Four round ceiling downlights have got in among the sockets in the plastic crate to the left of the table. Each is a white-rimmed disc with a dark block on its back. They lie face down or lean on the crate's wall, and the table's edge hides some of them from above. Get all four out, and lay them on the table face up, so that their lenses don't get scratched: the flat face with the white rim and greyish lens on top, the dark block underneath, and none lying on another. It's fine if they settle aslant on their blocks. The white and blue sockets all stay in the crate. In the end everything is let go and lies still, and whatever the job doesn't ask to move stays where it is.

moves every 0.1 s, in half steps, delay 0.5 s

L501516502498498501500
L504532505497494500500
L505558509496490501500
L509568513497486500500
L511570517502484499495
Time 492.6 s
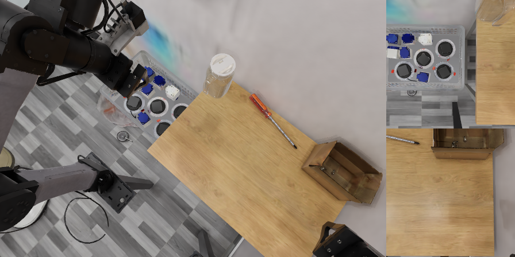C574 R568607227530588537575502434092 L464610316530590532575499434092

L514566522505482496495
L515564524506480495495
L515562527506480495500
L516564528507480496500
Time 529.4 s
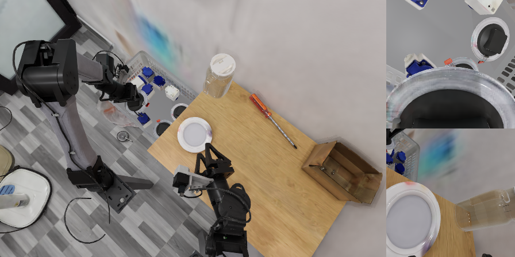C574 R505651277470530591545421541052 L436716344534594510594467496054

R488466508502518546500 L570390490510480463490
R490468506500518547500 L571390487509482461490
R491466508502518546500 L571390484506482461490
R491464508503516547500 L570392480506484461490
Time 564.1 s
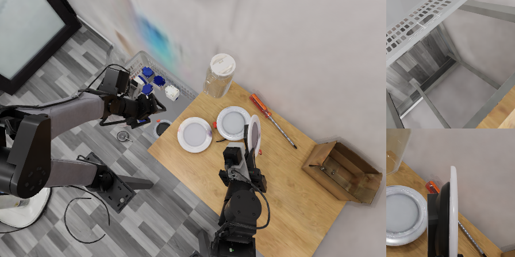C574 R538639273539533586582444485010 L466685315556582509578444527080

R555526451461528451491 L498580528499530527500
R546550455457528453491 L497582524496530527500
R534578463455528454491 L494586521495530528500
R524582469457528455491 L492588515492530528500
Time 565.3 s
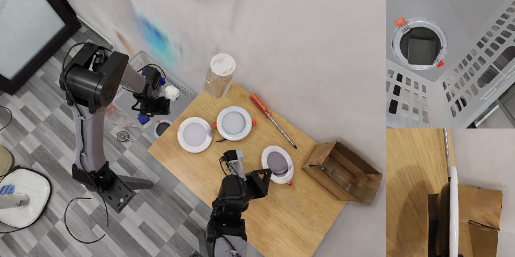C574 R554664262578537550534407517010 L464724328522597492597478496076

R509504474498508494532 L472588461481516524500
R508504472495508494532 L473588452482512518500
R508504472493508495522 L474560454483508514500
R508508469490508495500 L481532466487506509500
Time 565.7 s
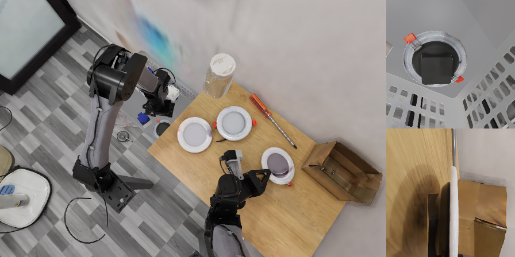C574 R556668263583531547528405514010 L464741332506599487598492483076

R499510464490508495500 L490510479490506506500
R489510459490508495500 L495504485493506504500
R471508451489508496500 L493504482491504505500
R462504446492510497500 L491506477490504506500
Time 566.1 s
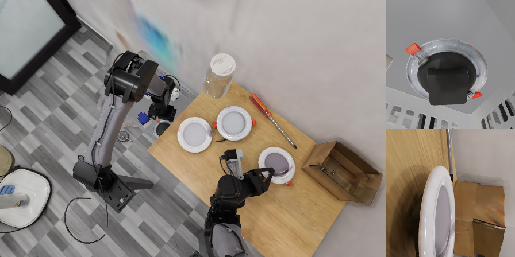C574 R556667263583529548527404510041 L462754329497598482598499479076

R465484443492510497500 L491506477490504506500
R476466441492514497500 L491506477490504506500
R495454444490514495500 L491506477490504506500
R507458449488514495500 L491506477490504506500
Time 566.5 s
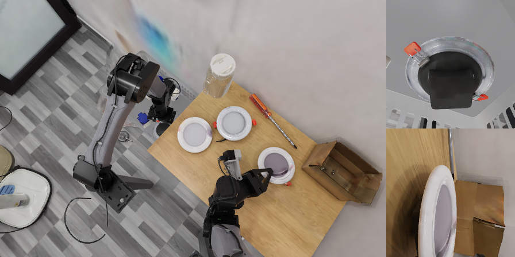C574 R553668262583529548527404512041 L462755329497598482598499478076

R513468457482514494500 L489504475490504506500
R511484464482512494500 L488504473490502506500
R511484470485510495500 L489502478491500505500
R511484470486510496500 L491502484494500502500
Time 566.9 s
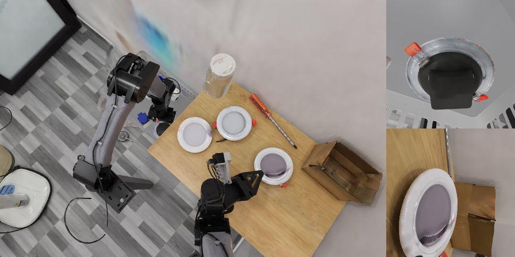C574 R546661260582528550527404508041 L462755330497598483597499478076

R509478474489508496500 L493500485
R509474477492508497500 L494500487
R510478475490508495500 L494502487
R510482475490508495500 L493502485
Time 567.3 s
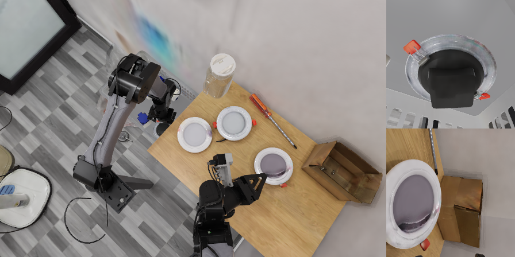C574 R546657258583529548527404510041 L461755328495598481597500476076

R509480477490508495500 L494500487
R509480477493508495500 L494500487
R509486477493508495500 L494500487
R509492477493508495500 L493500485
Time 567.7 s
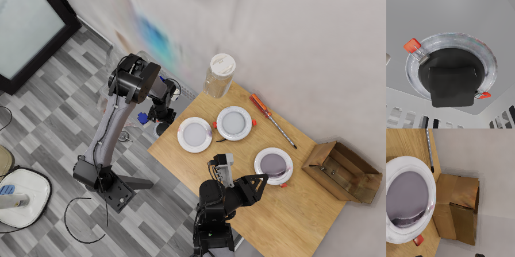C574 R546653258583529548527404511041 L461755328495598481597500476076

R510494478493508495500 L493500485
R510494478493508495500 L494502487
R510492478493508495500 L494502487
R510492478493508495500 L494500487
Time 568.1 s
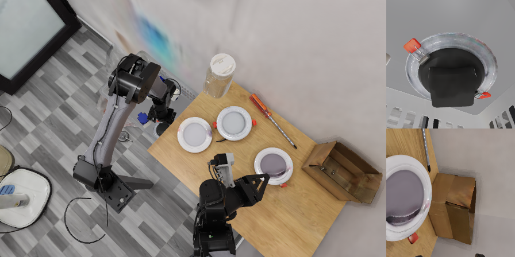C574 R546651258583529548527404512041 L461755328495598481597500476076

R509492479495508494500 L494500487
R509490479496508495500 L494500487
R509490479496508495500 L494500487
R509490479496508495500 L494500487
R509490479496508495500 L494502487
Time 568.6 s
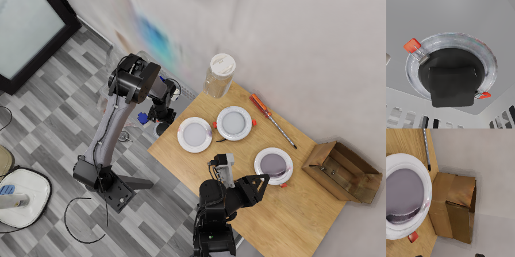C574 R546651257583530547527405513041 L461755328495598481597500476076

R509490479496508495500 L495502488
R509492482496508495500 L495502488
R507498486496506495500 L497502490
R503502492 L497502490
R503502495 L497502490
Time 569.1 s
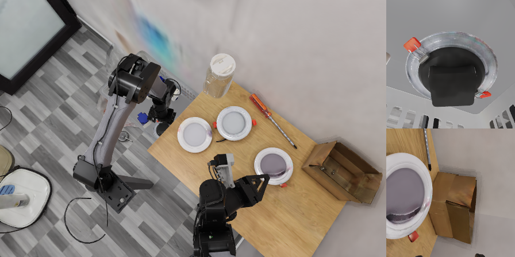C574 R546651257583530547527405513041 L461755328495598480597500476076

R502502496 L497502490
R502504496 L495502491
R502504496 L495502491
R500504497 L497502490
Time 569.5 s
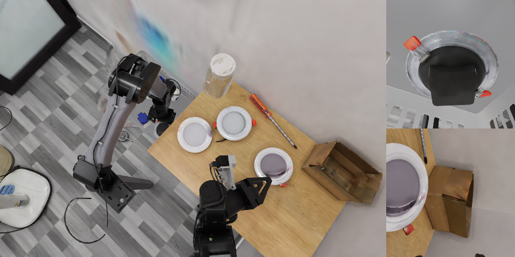C574 R547650255585529545526404513041 L461755328495598480597500476076

R502504496 L495502491
R502504496 L496502493
R500504497 L496502493
R500504497 L496502493
R500504497 L496502493
R500504497 L496502493
R500504497 L496502493
R500504497 L496502493
R500504497 L498502494
R502504499 L499502496
R502504499
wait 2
L501514492
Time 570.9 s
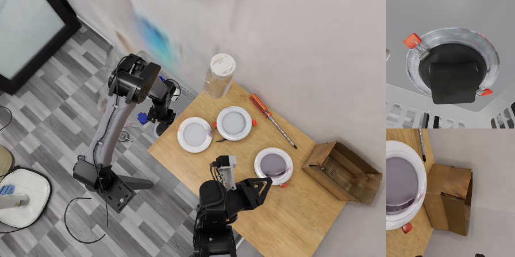C574 R547650255585528544525404513041 L461755327494598479597501476076

L501528486
L503544485
L506550492
L512548508507498496500
L521532527513498494500
L524524537515498493500
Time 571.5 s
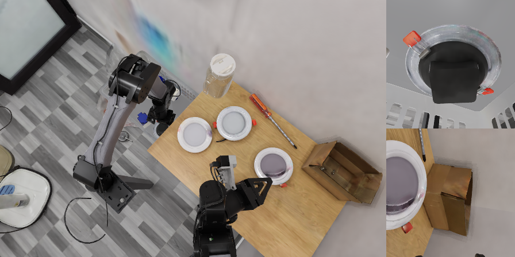C574 R547650255585528544525404513041 L460756326494597478597501476076

L525520539515498493500
L523522536515498493500
L517524530513498494500
L518522527512496495500
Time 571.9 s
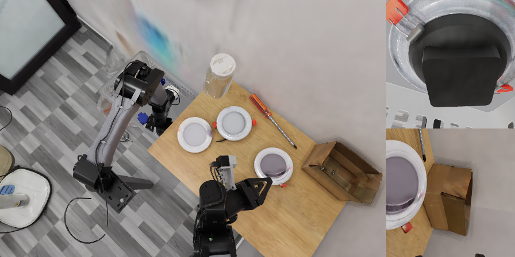C574 R547650255585528544525404513041 L457764318491596472597502475076

L517522530512496495500
L519520531513496494500
L520514533513496494500
L520508533513496494500
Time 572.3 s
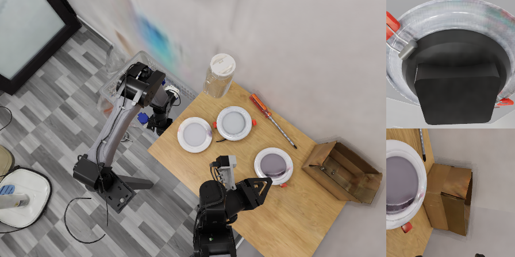C574 R547650255585528544525404514041 L458767319491596474597502475076

L520506533512496495500
L520504536512496495500
L519504534512496495500
L517502530510496494500
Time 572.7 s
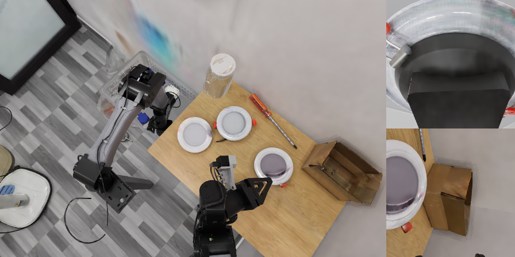C574 R547650255585528544525404514041 L458770318491596473597502475076

L516502528510496494500
L516502528510496494500
L516502528509496495500
L515502527509496495500
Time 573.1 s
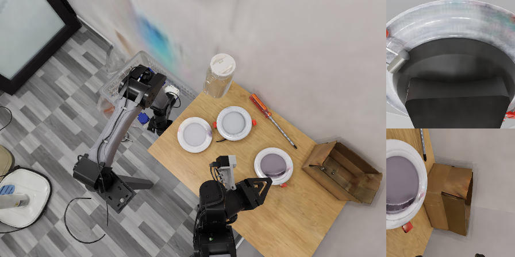C574 R547650255585528544525404514041 L458770318492596474597502475076

L515502527509496495500
L515502527509496495500
L515502527509496495500
L515502527509496495500
L515502527509496495500
L513502521507498496500
L508502512506498498500
L505500506
L504500505
L503500503
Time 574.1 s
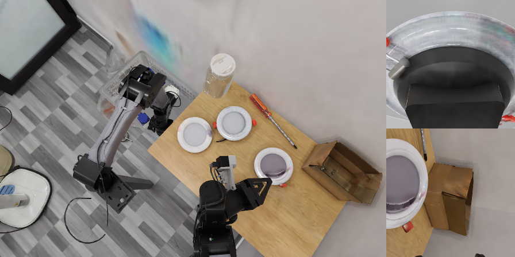C574 R547650255585528544525404514041 L459770320493597476597501475076

hold
hold
hold
hold
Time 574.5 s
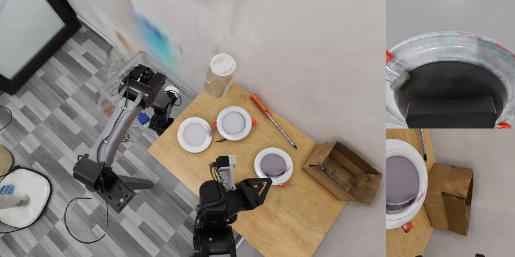C574 R547650255585528544525404514041 L460771322494597478597501476076

hold
hold
hold
hold
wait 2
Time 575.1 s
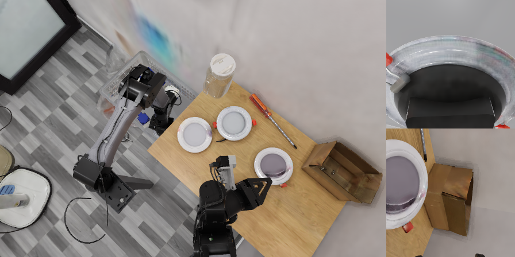C574 R547650255585528544525404514041 L460771322494597479597501476076

hold
hold
hold
hold
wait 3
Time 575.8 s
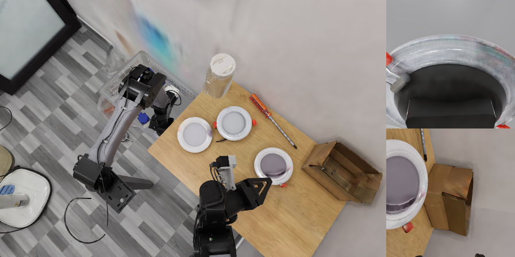C574 R547650255585529544525404514041 L460771322494597479597501476076

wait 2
L500504500500500500492
L502508499500500500492
L502508499500500500460
L500508500500500500460
L500508500500500500460
L499508498500500500460
L500508500500500500460
L504496505
L506484510
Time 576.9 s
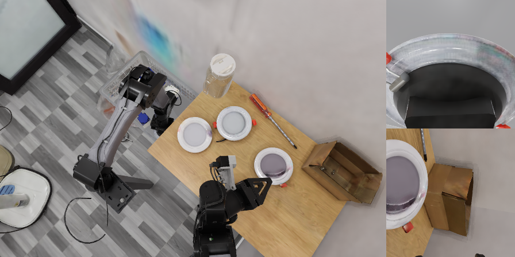C574 R547650255585529544525404514041 L460771322494597479597501476052

R494500502504498507500 L511462517
R490498506508496512500 L516440525
R482496510514494520500 L515412527
R478492514521492524500 L516392531
R472482519527490529506 L512382527
R467478523531488534506 L508384519
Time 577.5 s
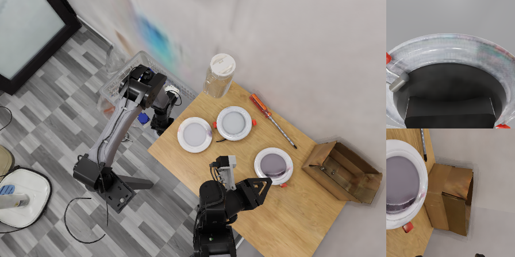C574 R547650255585529544525404514041 L460771322494597479597501476052

R464476525531486537505 L504388507
R462476527532486538500 L501390502
R462476530532486538500 L502388499496498498490
R462474530532486538500 L503386500496496495490
